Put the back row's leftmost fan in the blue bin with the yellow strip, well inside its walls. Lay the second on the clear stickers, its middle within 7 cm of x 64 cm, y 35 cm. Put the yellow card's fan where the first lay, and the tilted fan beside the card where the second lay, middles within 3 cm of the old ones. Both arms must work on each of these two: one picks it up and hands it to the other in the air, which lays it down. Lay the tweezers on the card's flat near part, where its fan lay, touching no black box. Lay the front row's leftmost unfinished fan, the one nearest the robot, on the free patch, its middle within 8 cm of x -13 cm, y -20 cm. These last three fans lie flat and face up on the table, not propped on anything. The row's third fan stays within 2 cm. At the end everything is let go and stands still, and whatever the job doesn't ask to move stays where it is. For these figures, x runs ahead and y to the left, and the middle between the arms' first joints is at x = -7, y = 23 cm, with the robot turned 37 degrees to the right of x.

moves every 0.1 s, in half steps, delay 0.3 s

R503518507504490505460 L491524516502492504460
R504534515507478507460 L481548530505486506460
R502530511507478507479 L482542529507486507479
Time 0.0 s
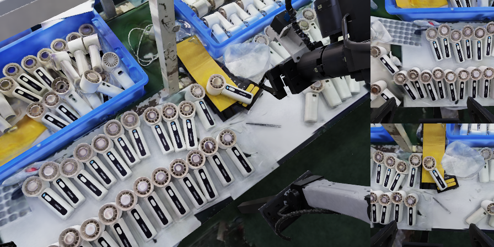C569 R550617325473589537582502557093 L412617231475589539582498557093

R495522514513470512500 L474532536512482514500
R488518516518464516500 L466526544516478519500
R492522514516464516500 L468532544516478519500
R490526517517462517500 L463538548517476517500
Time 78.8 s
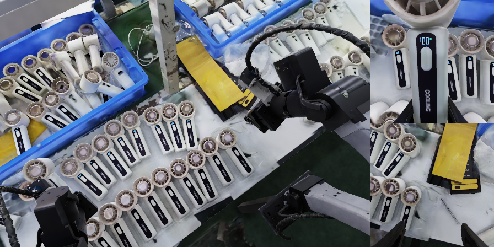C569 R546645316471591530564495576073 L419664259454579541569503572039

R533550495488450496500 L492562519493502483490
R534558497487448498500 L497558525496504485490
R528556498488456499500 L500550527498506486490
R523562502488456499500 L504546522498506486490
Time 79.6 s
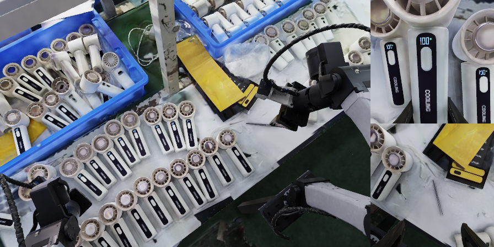C569 R561656318471595514534497594073 L415681259462588529567505574039

R501536508496478505500 L505520513500504490490
R501536506495482506500 L505520513500504490490
R499534502494484505500 L506520512500504490490
R497530500494488505500 L506518512500502490490
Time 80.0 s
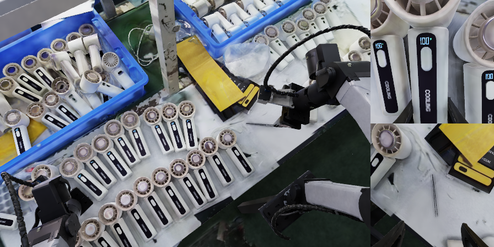C569 R565664321472596508520498598073 L414684260464589528567504574039

R497528500494490505500 L505516511500502493490
R498528499494492505500 L505518511499502492490
R500530497494492505500 L506518509499502492490
R498528496492492504500 L506516509499502492490
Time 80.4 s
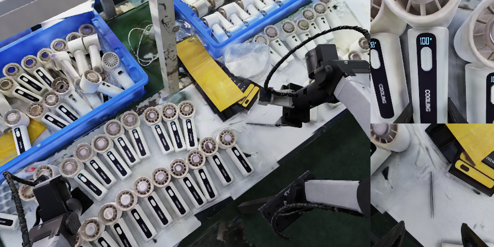C569 R567667322473596506514497599073 L414686260465590527567504574039

R495522494491494506500 L507512507501502491490
R493516493491496506500 L506510509501502491490
R494512491494498505500 L506510509501502491490
R493510493494500505500 L507510507500502493490
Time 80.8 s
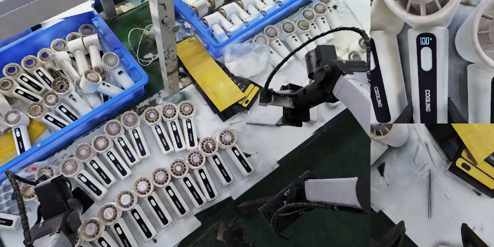C569 R568669323473596505511498599073 L414688260466590526567504574039

R493512493494500505500 L507510507500502493490
R493510493494500505500 L506508505500502493490
R493508493494500505500 L506508502499502494490
R494504495 L506508499
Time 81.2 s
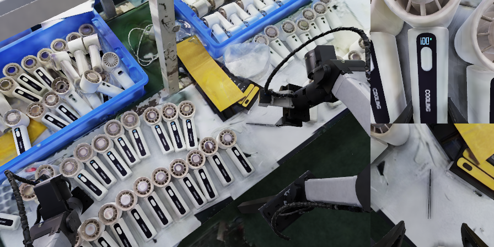C569 R568670323473596505510498599073 L414688261466590527567503574039

R495500496 L507508497
R498500496 L505508496
L505508496
L504508495
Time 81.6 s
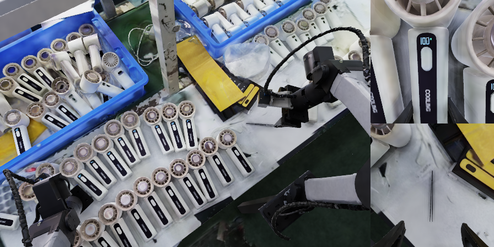C569 R567671322471596503510500599073 L414688262468590528568501574039

L504508495
L504508495
L504508495
L504508495
R497516498500500497460 L502508494498500499514
R494534498499502494460 L502506494498500499513
R492550501500502490468 L502506494498500499510
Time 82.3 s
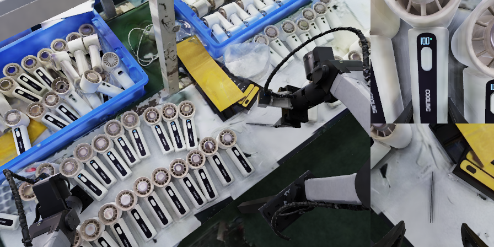C569 R567671322470595502510501599073 L414688262468590528568501574039

R491558509502502487487 L502496494
R496558516506502482493 L507468487
R501556523507504480500 L513438482
R504536525509504484500 L512440484
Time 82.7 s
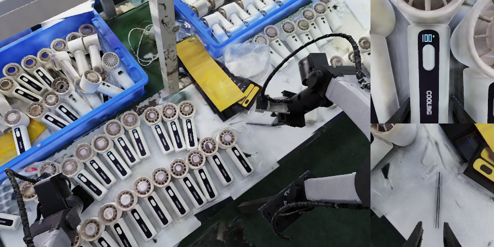C569 R566676319471596498510505599025 L415689262469591528568501573051

R506530526511504485500 L511418485
R505528523511504485500 L512408487
R503530520508504486500 L513408485
R503528517505504486500 L508400479
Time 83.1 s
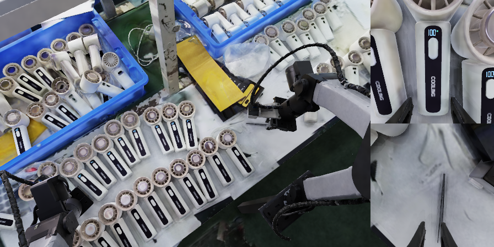C569 R565684319477597497509505599022 L416685260469591527568501573051

R504522518507504487500 L506402467502498504500
R504518518508502489500 L504410464
R504518515507502490500 L499410457502498504500
R502516514506502492500 L493414458503498507500
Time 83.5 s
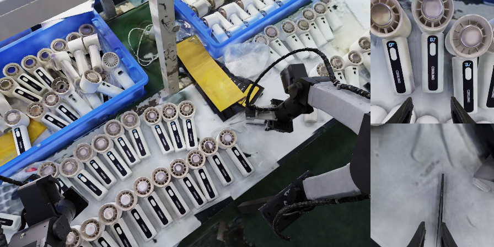C569 R565689320482598497510505599022 L417673259469591528569501573051

R502514514506502492500 L489422457503498507500
R502512514506502492500 L491434464
R502512514506502492500 L492442470
R502512514506502492500 L494448474502502504500
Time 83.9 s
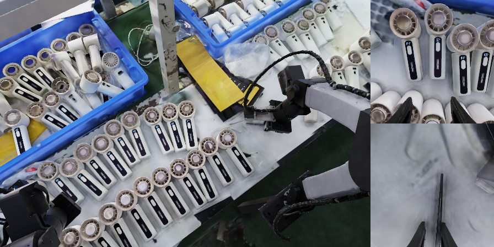C569 R565691320484599498510504599022 L417660253467590530568500574051

R502512514506502492500 L495450477
R502512514505500494500 L496450482504502505500
R502512514505500494500 L496452485505502506500
R502512514505500494500 L497456488506502505500
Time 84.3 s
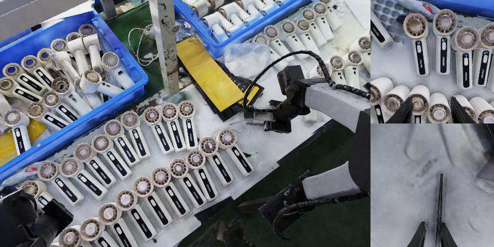C569 R565691320484599498511504599022 L416656250467590529568501574051

R502512514505500494500 L496456485506500505500
R502512514505500494500 L495456487506500505500
R502512514505500494500 L497458490506500505500
R502512514505500494500 L497464493505500504500
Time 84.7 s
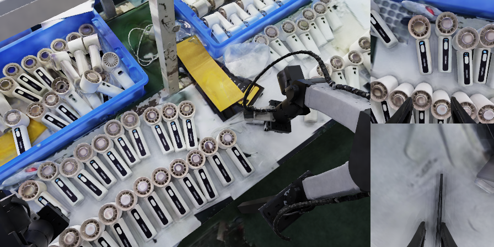C569 R565691320484599498511504599022 L415653248466589529568502573051

R502512514505500494500 L499468494505500504500
R502512514505500494500 L498470496505500504500
R502512514505500494500 L498472496505500504500
R502512514505500494500 L498472496506500505500
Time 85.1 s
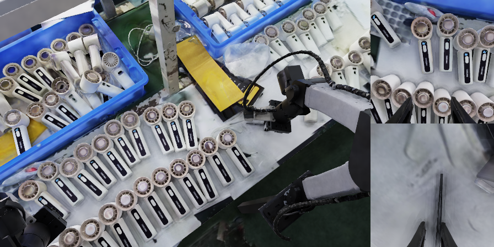C569 R565691320484599498511504599022 L415651247466589530568502573051

R502512514505500494500 L498474499506500505500
R502512514505500494500 L500484497
R502512514505500494500 L498494499
R502512514505500494500
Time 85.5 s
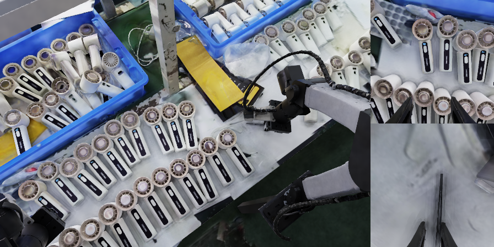C569 R565691320484599498511504599022 L415648247465588531568501573051

R502512514505500494500
R502512514505500494500
R502512514505500494500
R502512514505500494500
R502512514505500494478
R502512514505500494478
R502512504502500494494
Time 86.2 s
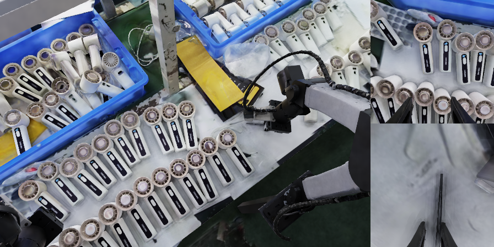C569 R565691320484599498511504599022 L415647247464588532568501573051

R502512501499500494500
R502512501499500494500
R502512501499500494500
R502512501500500493496
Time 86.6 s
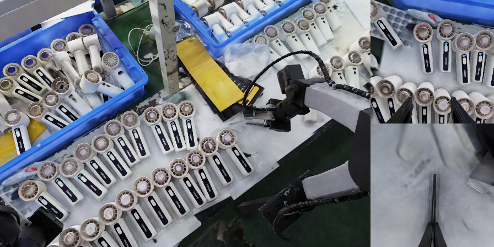C569 R565691322485599501511501599005 L415647247464588532568501573051

R502512501500500493496
R503512500499500494496
R502512501499500494496
R502480501500500497496
R502448501500500500496
R500412500502500504496
R497380510507500507496
R492366514509508511496
R488368506503514512496
R479398502502528511496
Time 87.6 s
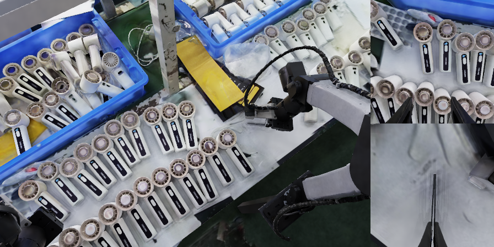C569 R565682321484599500511502599005 L415647247464588532568501573051

R472424502501540508496
R467454505503550507496
R460466518506554505496
R458472531510558503496
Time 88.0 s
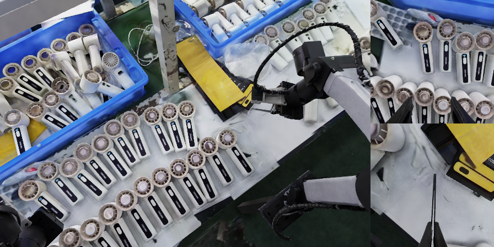C569 R564666323479598505520500598005 L415647247464588532568501573051

R457474543514560501496
R453476552518562498496
R450474560520564497496
R441476571522566496496
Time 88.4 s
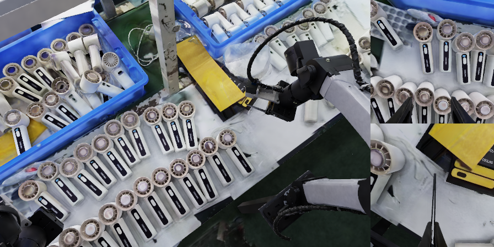C569 R557665323479598506542503591005 L415647247464588532568501573051

R433478583522568496496
R430486590521560498496
R431488596521552498496
R439488592520544500496
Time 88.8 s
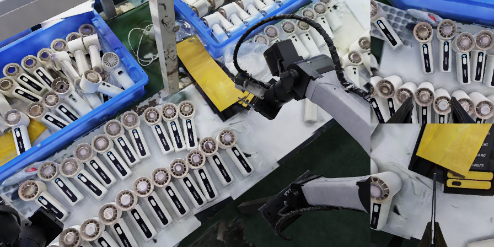C569 R548665327485598513563499578005 L415647247464588532568501573051

R438490593520532500496
R437494595519524501496
R439498592517516500496
R445512584513512499496
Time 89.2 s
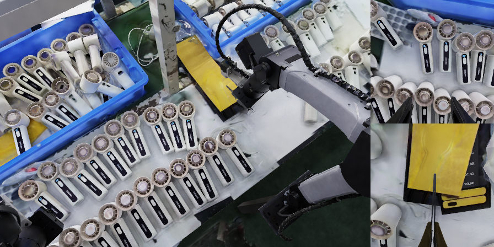C569 R539667336491598516576497564005 L415647247464588532568501573051

R450520573511510498496
R456524565510508497496
R467512550511506498496
R475508541511504498496
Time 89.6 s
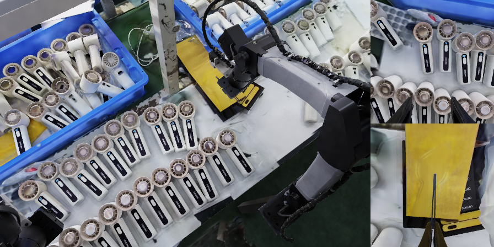C569 R531672346494599515579496561005 L415647247464588532568501573051

R483506534511504498496
R483510534510504497496
R482512532510504497496
R482508532511504498496
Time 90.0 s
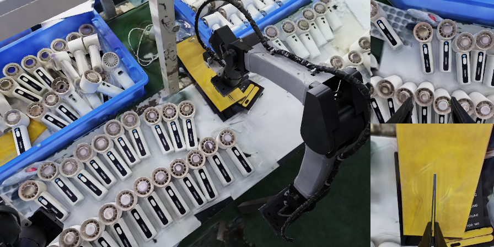C569 R529677348496599512580496560005 L415647247464588532568501573051

R482496532513504499496
R482494532513504499496
R482498532513504499496
R483502530511502498496
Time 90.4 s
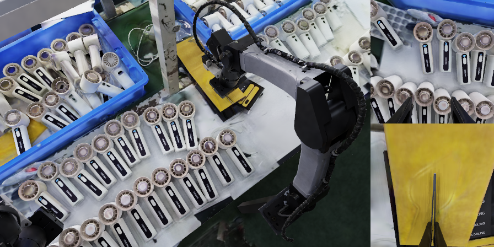C569 R529681348498600509580496560005 L415647247464588532568501573051

R485506528510502497496
R486506527510502497496
R486506522510502497496
R489506519510502497496
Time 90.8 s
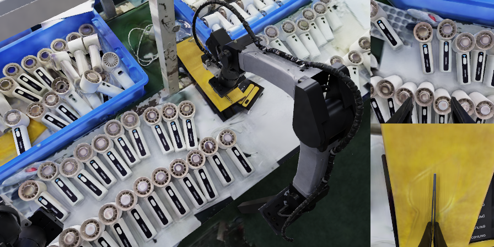C569 R529681350498600510580496559005 L415647247464588532568501573051

R489504519510502497496
R489504519510502497496
R489506519510502497496
R489504519508502499496
R491504516507502500496
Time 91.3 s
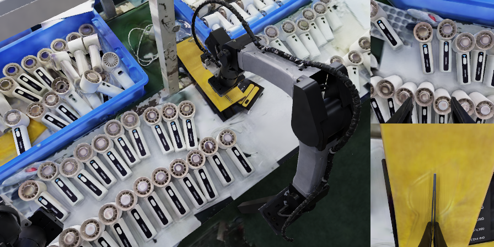C569 R529681350499599510580495559005 L415647247464588532568501573051

R495504511
R498502506
hold
hold
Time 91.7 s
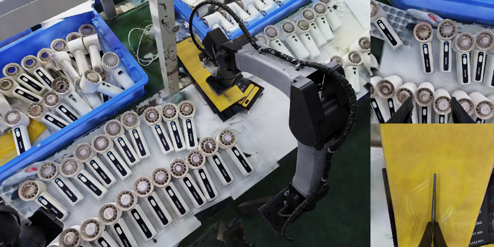C569 R527682352499599514581492559005 L415647247464588532568501573051

hold
R502502501500500500540
R502502501500500500540
R498502496498500503535
R491506486495498504510
R489506485492498504505
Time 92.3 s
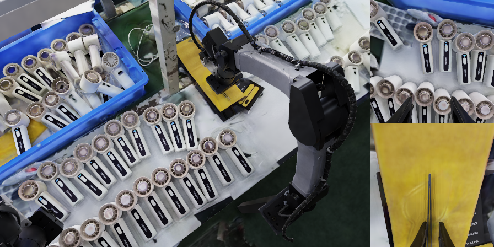C569 R528682354502599516581489558030 L415647247464588532568501573051

R487508481491496506500
R487508481491496506500
R486506482491496506500
R488506482492496504500
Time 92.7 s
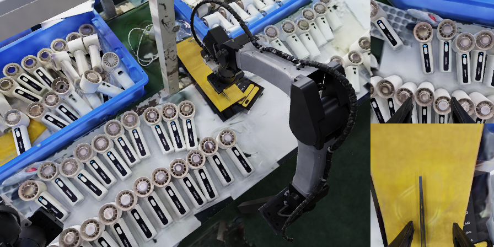C569 R529681355503598518581488557051 L415647247464588532568501573051

R490506483492496504500
R495474479498496506500
R500440476504496508500
R511402468511496513500
R525362469519498511500
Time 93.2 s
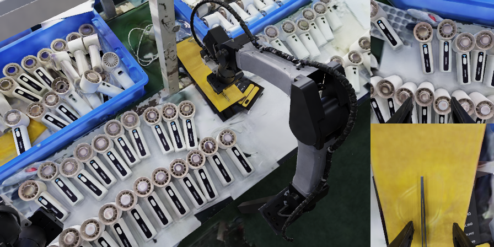C569 R528681354500599517582490557052 L415647247464588532568501573051

R557350465525500510500
R583364453524502508500
R600410444517502500500
R606444448511506495500
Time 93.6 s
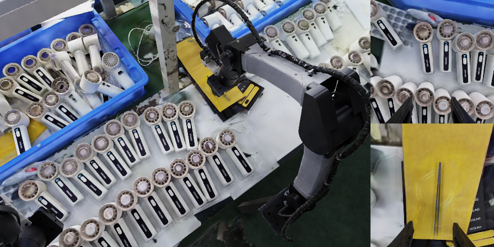C569 R527673348493598517581496559052 L415647247464588532568501573051

R599462458509506494500
R601470469511512495500
R605470477514520498500
R603470483514524498500
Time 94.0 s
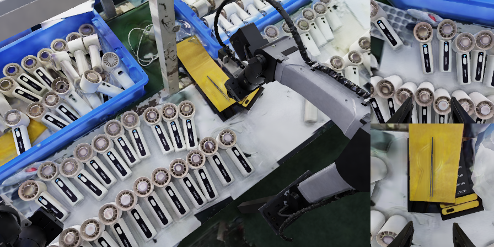C569 R539662337490597520582497558052 L415647247464588532568501573051

R602476495516534499500
R603480505518540498500
R582482510517534497500
R584482516518538498500
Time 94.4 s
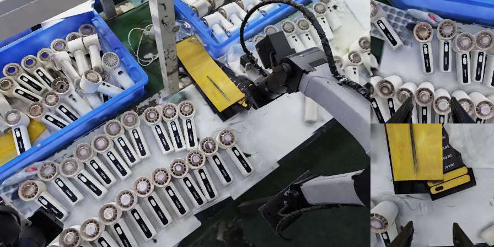C569 R553662332491597521588498548052 L415647247464588532568501573051

R591482521518546498500
R606486520518554498500
R611486521518556498500
R582480520520540497500
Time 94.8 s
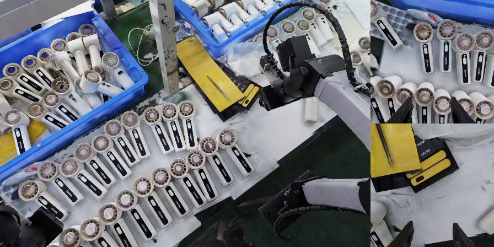C569 R564665332493597522595499531052 L415647247464588532568501573051

R583482518520538497500
R589484517520538497500
R592486517518538496500
R597490516516534494500
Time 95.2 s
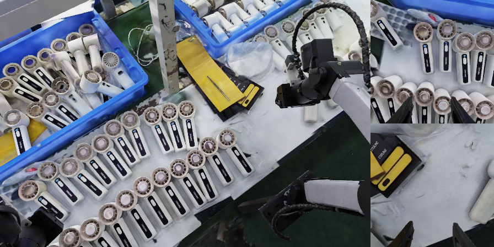C569 R576667333497597524600501509052 L415647247464588532568501573051

R593494518516526492500
R590500515513522492500
R579500513511516491500
R568496512510508490500
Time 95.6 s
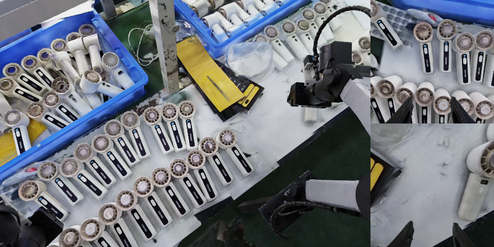C569 R587669334499596527600503493052 L415647247464588532568501573051

R559492510511502488500
R556492508509500487500
R551492507508500489500
R547490507507500487500
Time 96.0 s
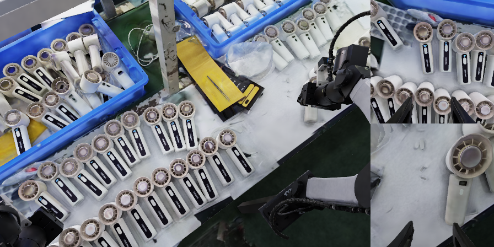C569 R596672336500596529599505484052 L415647247464588532568501573051

R545488505507500487500
R544486504508500486500
R545484505509500487500
R545486505507502487500
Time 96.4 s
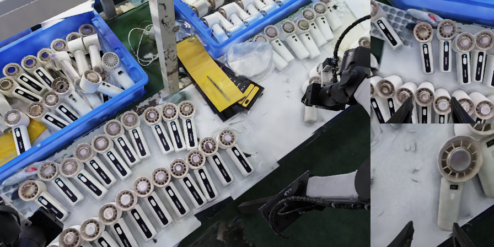C569 R600674336499596529599505485052 L415647247464588532568501573051

R539486504507502487500
R533484502507502487500
R530478502507502487500
R530478502507502487500
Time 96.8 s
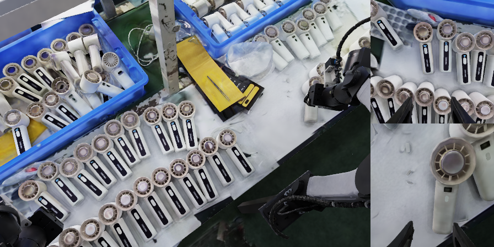C569 R602675336499596529599505485052 L415647247464588532568501573051

R530478499507502487500
R530478499507504487500
R526478501507504487500
R518480503505502489500
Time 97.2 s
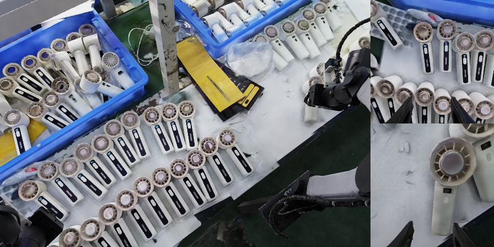C569 R602675337499596529599505486052 L415647247464588532568501573051

R513484502505500494500
R509492501
R506496502
R500496503
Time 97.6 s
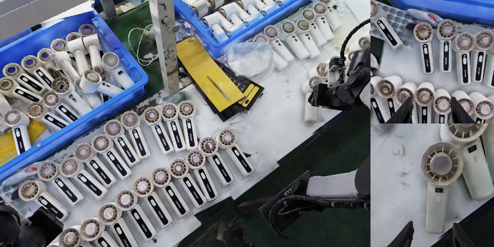C569 R605673336503595531599502485052 L415647247464588532568501573051

R498496503
R498496503
R498496503
R500498503
R500498503
R500498503
R498498503
R498498503
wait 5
R501526508500506500500
R504548515497510500500
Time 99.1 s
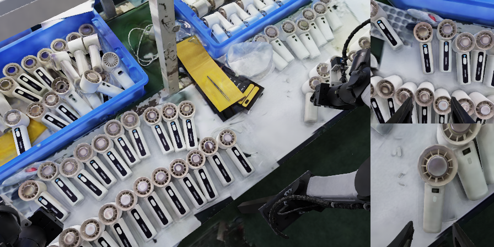C569 R606673337504595532599501485052 L415647247464588532568501573051

R503552512497510500500
R499566504492508501500
R498564499493508500500
R497564500493506500500
R498560496493504500500
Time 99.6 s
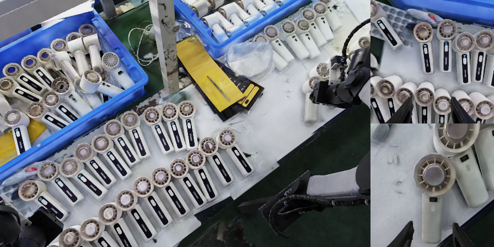C569 R607676340506594534598501481052 L415647247464588532568501573051

R496552495493504500500
R496546492494502501500
R495546489493502500500
R495548487492502501500
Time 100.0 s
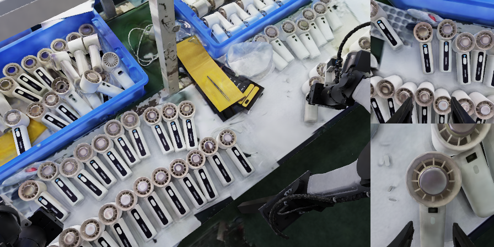C569 R608682342506594534598501479052 L415647247464588532568501573051

R495548487492502501500
R495548487492502501500
R493540485492502501500
R494536484490502500500
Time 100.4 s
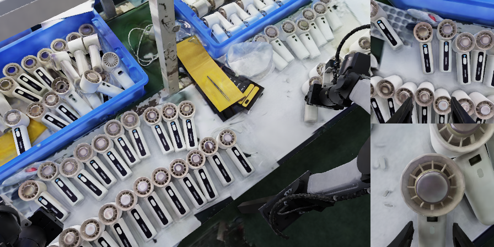C569 R608684343506594534598501479052 L415647247464588532568501573051

R493530483490502500500
R492530480490500500500
R492530480489500502500
R492530480489500502500
